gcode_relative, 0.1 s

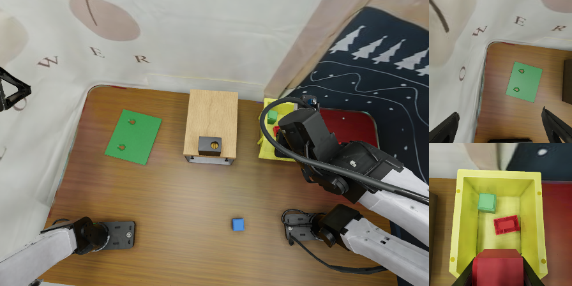R 242 -218 102, 55 -8 -83, -13 -99 1, 43. L 271 350 316, 48 0 -88, -1 -100 0, 92. Camera 85 -3 609, 27 -3 -96, -4 -100 2

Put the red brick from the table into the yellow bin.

T1 G91 G1 X0.0 Y0.0 Z0.0 A0.0 B0.0 C0.0 S36.9
